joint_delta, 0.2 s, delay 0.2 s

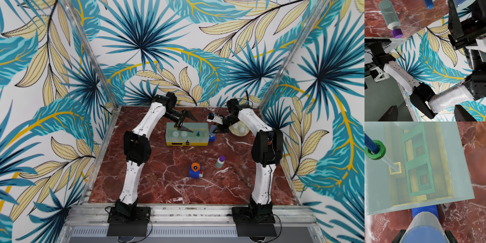R joints 8 123 107 -61 -32 -69, 448 -154 113, 9 55 -83, 98 -18 -1, 40. L joints -21 131 133 -82 68 -75, 374 -11 246, -28 -89 -37, 82 -42 38, 59. Camera -106 55 889, 62 -1 -78, 0 -100 1

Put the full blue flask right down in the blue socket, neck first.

R502511476533500496490 L500500500500500500501
